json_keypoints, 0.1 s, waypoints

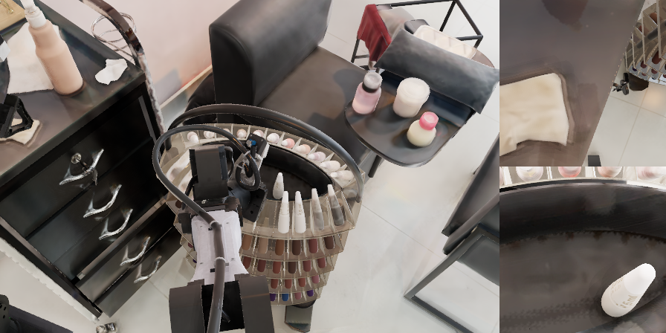R 408 -104 795, 73 -16 -66, -17 -98 6, 13. L 278 280 996, 45 1 -89, 2 -100 0, 92. Camera 6 -242 1522, 51 19 -84, 35 -94 0
{"right": {"points": [319.8, -84.7, 874.1, 410.2, -88.3, 793.6, 404.8, -120.5, 795.6]}, "left": {"points": [223.4, 279.0, 1103.3, 279.0, 224.6, 996.2, 276.6, 336.4, 996.6]}}

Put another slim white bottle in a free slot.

{"right": {"points": [310.5, -82.8, 861.7, 400.8, -87.4, 781.6, 397.4, -114.6, 784.1]}, "left": {"points": [223.4, 279.1, 1103.5, 279.0, 224.7, 996.4, 276.7, 336.4, 996.8]}}
